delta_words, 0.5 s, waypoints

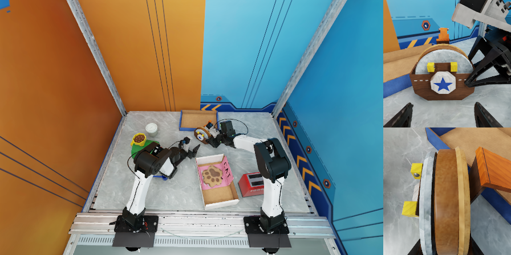R 110 826 589, -55 68 48, 65 -1 76, 44. L 11 810 549, 64 6 77, 77 1 -64, 70. Camera 882, 0 77 64, 100 0 0

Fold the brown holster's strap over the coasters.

R left 4 up 2 near 3 ccw 1 tipleft 1 open 19 L down 6 away 3 ccw 1 close 1
